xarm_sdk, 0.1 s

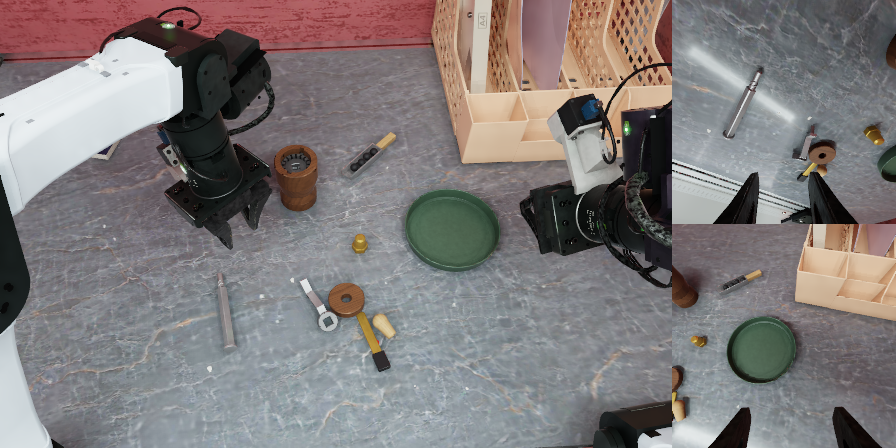R 266 -257 174, 67 18 -72, 25 -97 0, 56. L 281 100 121, -12 -13 -98, 65 -76 2, 36. Camera -117 4 714, 56 -3 -83, -5 -100 0
right.set_servo_cartesian([266.5, -257.0, 173.6, -180.0, -44.0, 14.7])
right.set_gripper_position(514)
left.set_servo_cartesian([281.0, 100.5, 121.4, 178.6, 10.3, 40.6])
left.set_gripper_position(333)

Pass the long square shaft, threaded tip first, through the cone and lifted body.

right.set_servo_cartesian([266.4, -257.1, 173.3, -180.0, -44.0, 14.8])
right.set_gripper_position(519)
left.set_servo_cartesian([253.8, 125.8, 98.0, 179.1, -0.4, 18.5])
left.set_gripper_position(325)
